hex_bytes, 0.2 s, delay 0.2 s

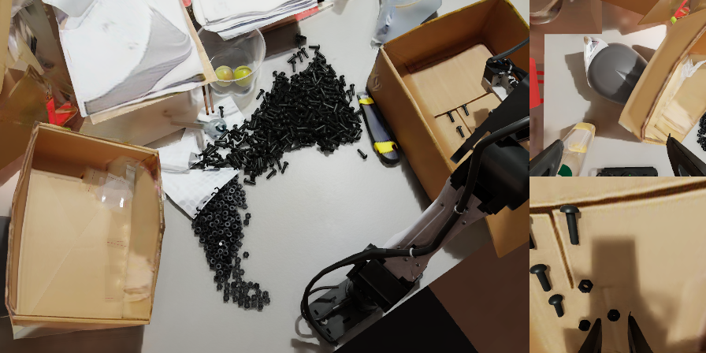R 432 893 403, -3 100 5, 94 1 34, 21. L -399 629 77, -22 90 37, 84 -2 54, 92. Camera 932, 0 94 34, 100 0 0

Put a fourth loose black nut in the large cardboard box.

87F7575E0815807780C89800800800800800800000
